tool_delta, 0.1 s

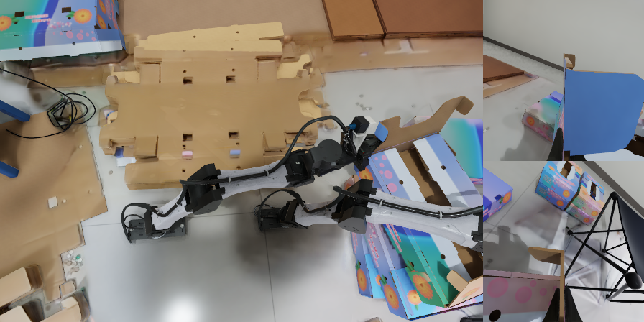R 671 601 26, 86 50 -2, 27 -51 -82, 3. L 389 641 316, 92 -15 37, 30 -33 -89, 3. Camera 1017, 3 93 36, 100 -3 0

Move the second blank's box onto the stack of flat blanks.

R501470484505500499497 L510469476504499501497
